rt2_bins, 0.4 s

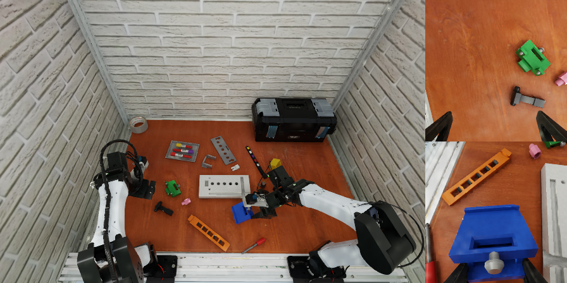R 185 -75 77, -10 70 -71, 99 16 2, 53. L 250 357 133, 36 -6 -93, -18 -98 0, 94. Camera -118 80 895, 62 0 -78, 0 -100 1

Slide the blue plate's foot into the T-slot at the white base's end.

0 134 127 136 71 123 121 225 128 128 128 128 128 128 0
